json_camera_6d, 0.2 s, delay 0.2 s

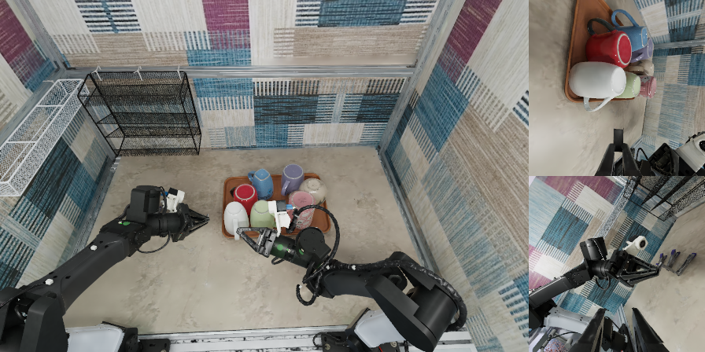R -57 145 737, -93 -33 14, 10 15 98, 28. L -174 130 825, 75 3 66, 51 -67 -55, 8. Camera 883, -2 -64 -77
{"right": {"position": [-0.057, 0.145, 0.737], "rotation": [0.345, -0.932, 0.112, 0.096, 0.154, 0.984], "gripper": 0.028}, "left": {"position": [-0.174, 0.130, 0.825], "rotation": [-0.423, -0.746, 0.514, 0.506, -0.665, -0.549], "gripper": 0.008}}

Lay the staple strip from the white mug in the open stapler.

{"right": {"position": [-0.064, 0.153, 0.741], "rotation": [0.174, -0.960, -0.220, 0.156, -0.193, 0.969], "gripper": 0.028}, "left": {"position": [-0.222, 0.128, 0.857], "rotation": [-0.225, -0.830, 0.511, 0.793, -0.460, -0.399], "gripper": 0.005}}
